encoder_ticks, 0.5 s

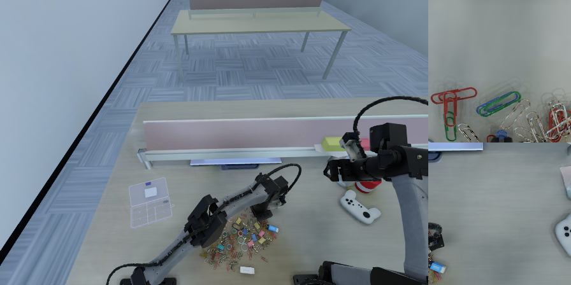R joints -13 76 98 -84 -6 -11, 272 -352 308, 48 0 -88, 0 -100 0, 93. L joints -59 148 134 -77 0 15, 254 -115 15, 0 1 -100, -96 -27 0, 5. Camera -70 63 839, 68 0 -73, -2 -100 -2
1904,2917,3166,1092,1977,1921,93,1375,3732,3575,1176,2048,2220,5

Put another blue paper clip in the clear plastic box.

1904,2917,3166,1092,1977,1921,93,1377,3666,3566,1181,2049,2221,0
